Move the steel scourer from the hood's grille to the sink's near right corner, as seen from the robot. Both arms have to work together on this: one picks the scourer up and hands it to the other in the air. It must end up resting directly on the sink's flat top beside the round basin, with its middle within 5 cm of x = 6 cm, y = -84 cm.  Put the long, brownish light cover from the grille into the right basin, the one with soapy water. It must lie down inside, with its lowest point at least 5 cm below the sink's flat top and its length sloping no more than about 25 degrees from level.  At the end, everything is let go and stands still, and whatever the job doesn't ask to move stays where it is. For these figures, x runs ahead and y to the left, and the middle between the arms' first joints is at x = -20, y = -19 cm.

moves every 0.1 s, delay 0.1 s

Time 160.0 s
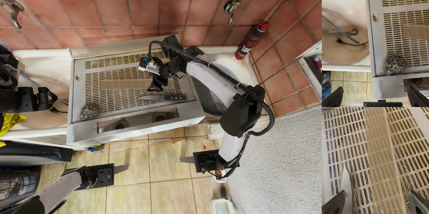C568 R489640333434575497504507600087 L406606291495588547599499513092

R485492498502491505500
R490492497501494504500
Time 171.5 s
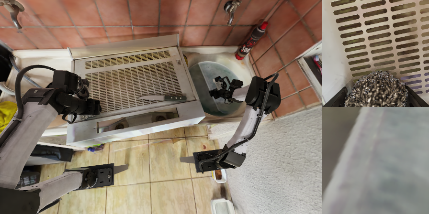C568 R603715367466571561589503545083 L426651299502597524600498502077

R499501498 L499500499500500501493
R499501498 L499500499500500501493
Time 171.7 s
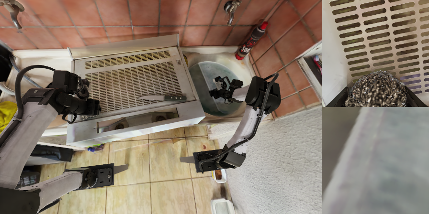C568 R603715367466571561589503545083 L426651299502597524600497502072

R499501498 L498500499500500501493
R499501498 L498499499500500501493
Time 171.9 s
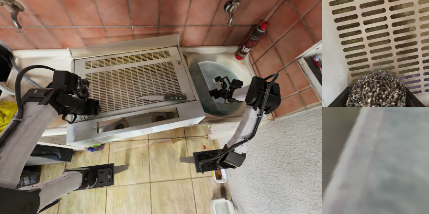C568 R603715367466572561589503545083 L426651299502597524600497502070

L498500499500500501495
L498500499500499501495
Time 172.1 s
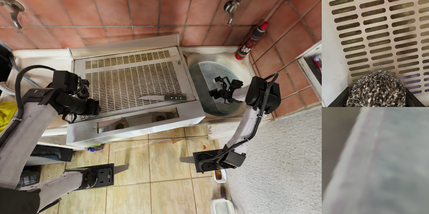C568 R603716366466572561589504545083 L426651299502597524600497502070

L498500499500499501507
hold
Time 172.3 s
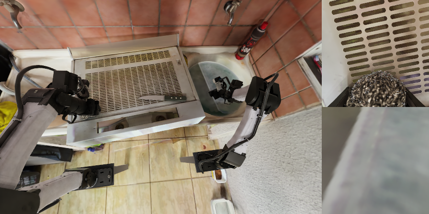C568 R603716366466572561589504545083 L426651299502597524600497502070

hold
hold
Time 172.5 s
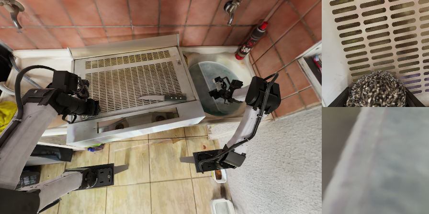C568 R603716366466572561589504545083 L426651299502597524600497502070

R500490500 L499491498
R500481501 L499482497
R501460501 L502464498502500499500
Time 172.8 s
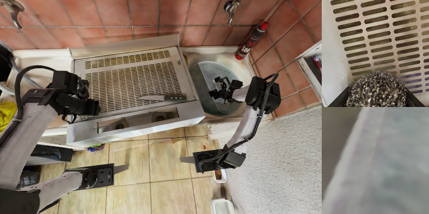C568 R603717365466573560589505545083 L425651297501598521600499502070

R502439506 L506447503506501498500
R500418506504501502500 L525442515517506492500
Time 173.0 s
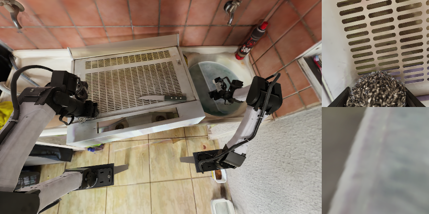C568 R602711364465574558589507545083 L425646294500598518600499503070

R496410501503502506500 L543444522526511486500
R488411490500504512500 L559455523530516481500
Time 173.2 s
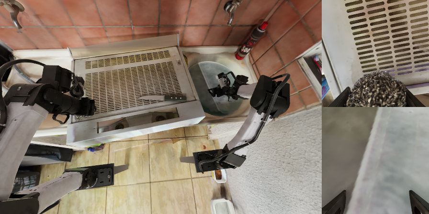C568 R602697364464573558589509544083 L427638297502595530600498499070

R484413484499505517500 L569463522530519477500
R482415480498506520500 L573474514527521476500
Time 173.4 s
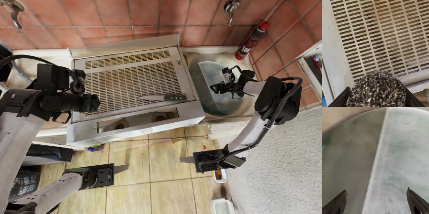C568 R599684361460571557589517542083 L436631304513586549599491488070

R481416479498506522500 L573480510524521476500
R480416479497506522500 L573480509523521476500
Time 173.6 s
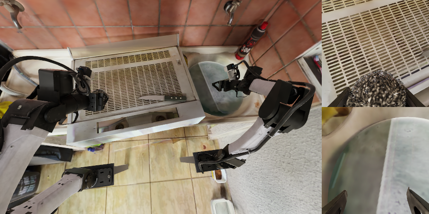C568 R596671357454569556588528538083 L446629308527575561596485476070

R478415480497506523500 L572479507522522476500
R474414483497506523500 L572480506522523477500
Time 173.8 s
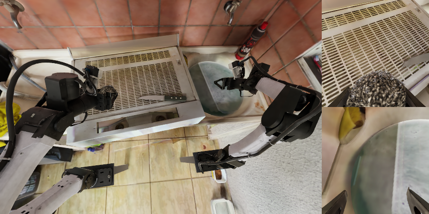C568 R592661351448566554585541532083 L456626312540560569591481464070

R471411486497505523500 L571480504521523478500
R462415486495504524500 L570481503521524479500
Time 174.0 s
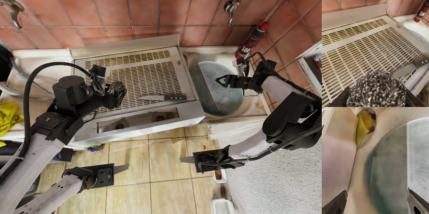C568 R588650347442562553581553527083 L466622315553542574585479451070

R454420486493502525500 L570486504520524481500
R442430485488499526500 L569493504518524483500
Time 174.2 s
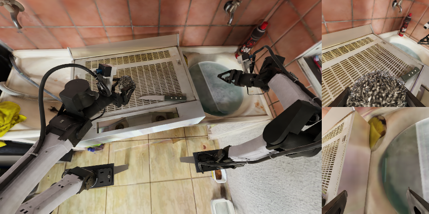C568 R583639344436557551574563521083 L476617318563522574577481440070

R435437485486497526500 L569495504518525484500
R430446486484496526500 L565495503518524485500
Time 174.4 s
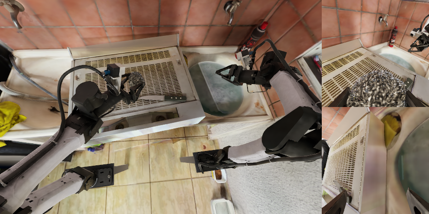C568 R573631342428553545565575516083 L486614321572504570569484430070

R427452485482496526500 L563497502517523487500
R425456483479495526500 L556497501514521489500
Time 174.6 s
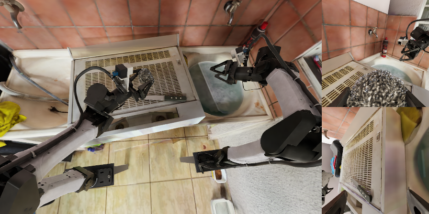C568 R561627339420547538554583510083 L495615323577490563562488422070

R425458483478494526500 L551489502514520490500
R429462483477494525500 L541482500513517491500
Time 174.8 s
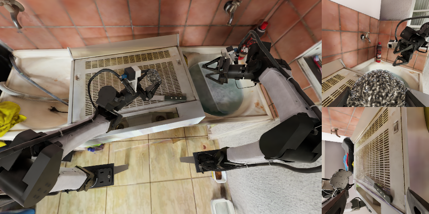C568 R549622338414540531544590504083 L502616325581481556555492417070

R433466481476495524500 L535484498511515493500
R442474479475496521500 L526488495506512496500
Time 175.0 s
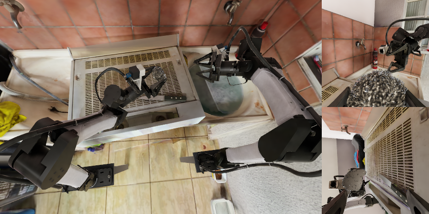C568 R537617337408531525533595500083 L506614327582474551551495414070

R451479478474496518500 L520491494503510498500
R464484482477497514500 L515490493503508499500
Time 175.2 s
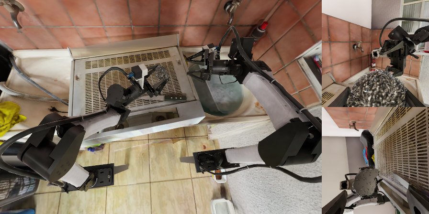C568 R528614335405524520523597493083 L507614327583473549550495413070

R472487485480497511500 L514490493503508499500
R484490488486499506500 L514491493503508499500
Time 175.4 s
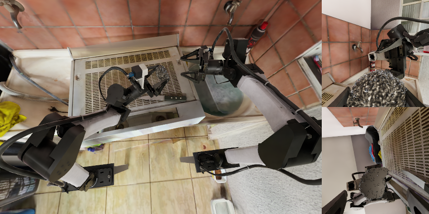C568 R524613334403520517517597484083 L507614327583473549549495413070

R491492490491499503500 L514491493503507499500
R496492493496499502500 L511494494502506499500
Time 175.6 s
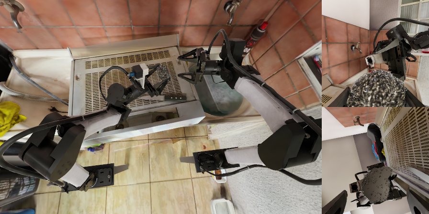C568 R522613333403519515515596476083 L509612326584472546547496412070

R496492493 L506497496501504500500
R496492493 L503499499
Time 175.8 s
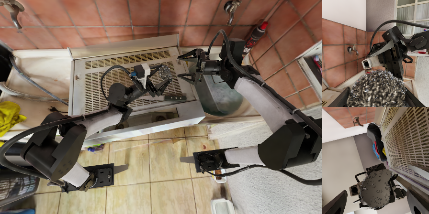C568 R522612333403519515514596475083 L510612325586471543544497410070

R497493494
R497494495
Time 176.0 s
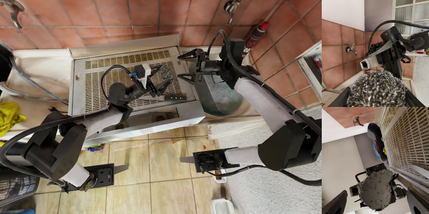C568 R522612332403518515514596475083 L511611325586471542543497410070

R498496497
R499498498
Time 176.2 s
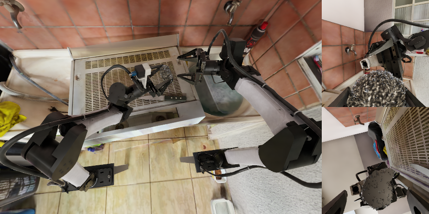C568 R521611331403518514514596476083 L511611325586471542543497410070

hold
hold
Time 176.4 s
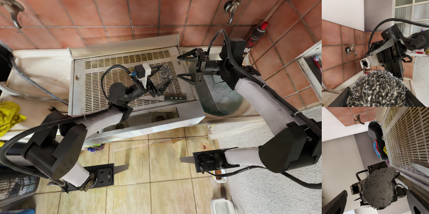C568 R521611331403518514514596476083 L511611325586471542543497410070

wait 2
R493501497
R486501494
R479502490
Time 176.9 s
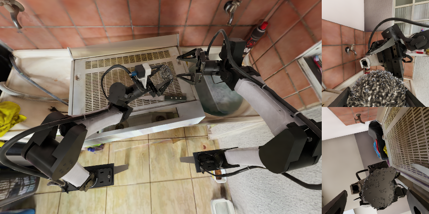C568 R519610329402516512514597479083 L511612325586471542543497410070

R476504490498503498500
R479505494496504498500
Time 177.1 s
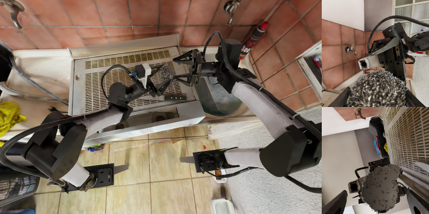C568 R514610326402516510514597480083 L511612325586471542543497410070

R484505498496505498500
R489506502497506498500
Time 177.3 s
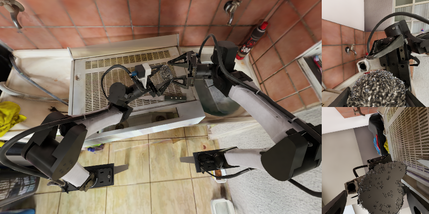C568 R511610324402516510514597479083 L511612325586471542543497410070

R491506502497506498500
R495504504498506498500
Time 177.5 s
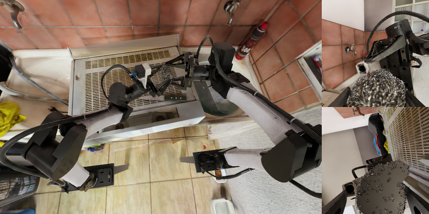C568 R509611323402517510514597478083 L511612325586471542543497410070

R498503506498505498500
R501503507499505498500
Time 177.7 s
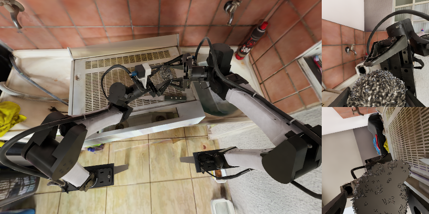C568 R508611323402517510514596478083 L511612325586471542543497410070

R501503507499504499500
R501503506499504499495
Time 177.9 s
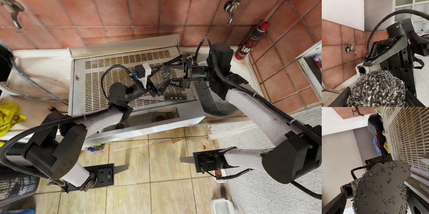C568 R508611323402517511514596478083 L511612325586471542543497410070

R501503506499504499495
R501503505499503499492
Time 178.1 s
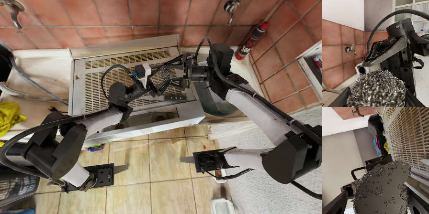C568 R508611324402517512514596477079 L511612325586471542543497410070

R501502504500502499492
R500501502500501499492
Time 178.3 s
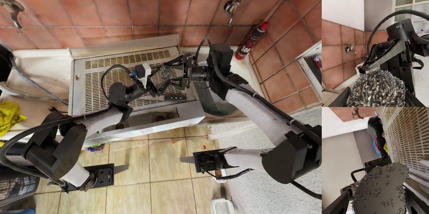C568 R508611324402518513514596476073 L511611325586471542543497410070

R500501501500501500492
R500500501500500500492
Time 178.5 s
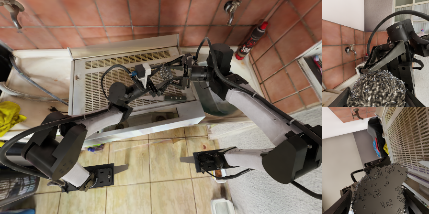C568 R508611324403518514514596476067 L511611325586471542543497410070

R500500501500500500492
R500499501500500500492
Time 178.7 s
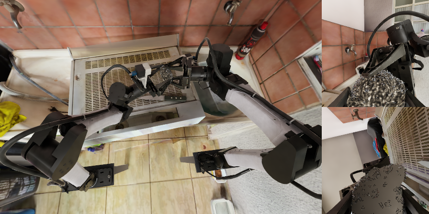C568 R509612324403518514514596476061 L511611325586471542543497410070

R500499500500500500492 L499502500
R500499500500499500492 L499503500
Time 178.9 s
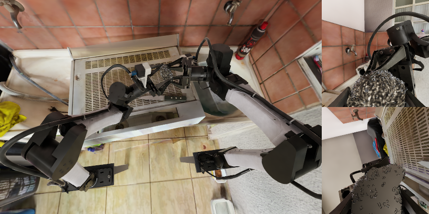C568 R509612324403518514514596476059 L511611325586471542543497410070

R500499500500499500495 L499503500
R500499500501500500495 L499503500
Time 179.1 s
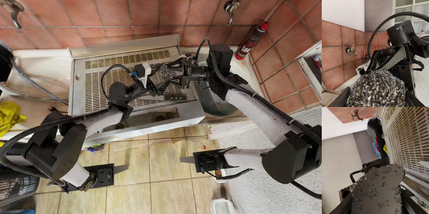C568 R509612324403518514515596476059 L511611325586471542543497410070

R500499501501500500506 L499503500
L499503500
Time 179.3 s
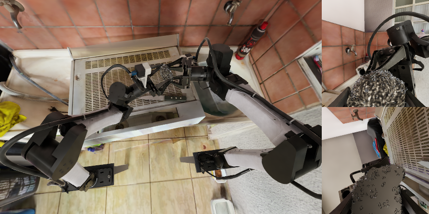C568 R509612324403518514515596476059 L511611325586471542543498410070

L499503499
L500503499
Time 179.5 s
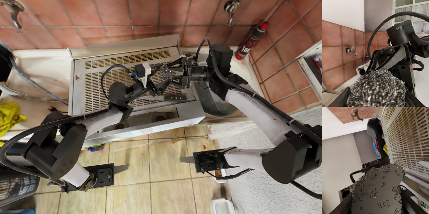C568 R508612324403519514515596476059 L511611325586471542543498410070

L500503499
L499503500
L499503500
L500502499
L500502499
hold
R500498501
R500498501
R500498501
R500498501 L500501500499500500521
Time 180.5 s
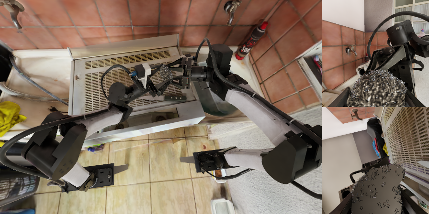C568 R508612324403519514515596475059 L511611325586471542543498410070

R500498501 L500501500499500500521
R500498501 L500498501500500499512
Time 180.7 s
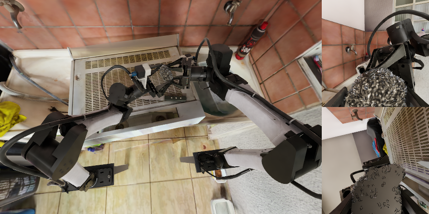C568 R508612324403518514515596477059 L511613325586472543544497410090

L500495501
L501495501
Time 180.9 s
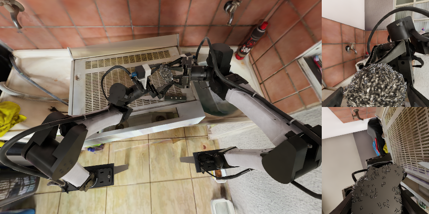C568 R508611325403518514515596477059 L511613325586472543543496410091

L501495501
R508501504 L493498497
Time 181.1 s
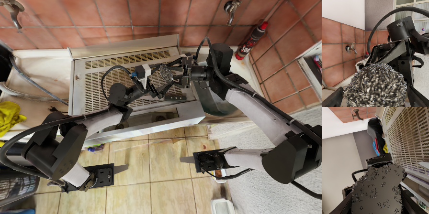C568 R508611325403518514515596477059 L511613325586472543543496410091

R517500508 L485501493
R534500513499500499500 L473507485499499502500
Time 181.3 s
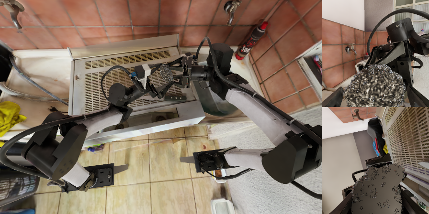C568 R510611326403518515515596477059 L510613324586471542543497410091

R547501515499499498500 L461509480497498504500
R561505508502501492500 L455495475497494506500
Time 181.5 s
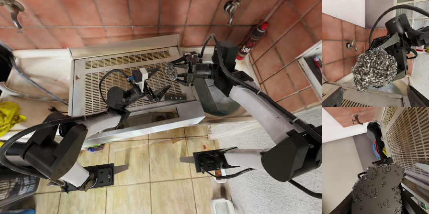C568 R518612329404522518517594471059 L504619322586476545545493411091

R568506501506502486500 L456485473497492509500
R572506495512502481500 L459480472497490511500
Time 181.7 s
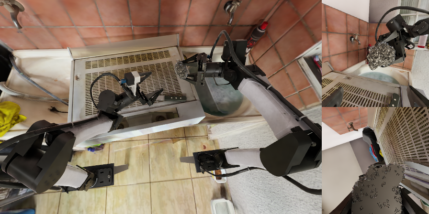C568 R530614329407532519522589461059 L497619318585485550548488413091

R573507497517502478500 L459478473499488513500
R574514498517503474500 L459480475500486515500
